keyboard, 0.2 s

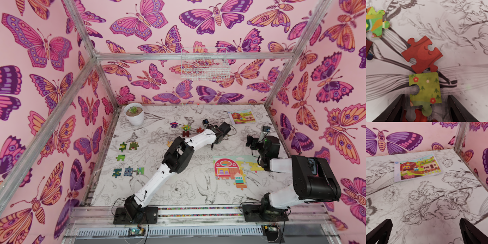R 438 785 524, 12 42 90, 99 3 -14, 92. L 149 865 577, -17 79 58, 96 0 29, 59. Camera 879, 0 77 63, 100 0 0

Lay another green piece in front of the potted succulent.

L> x7
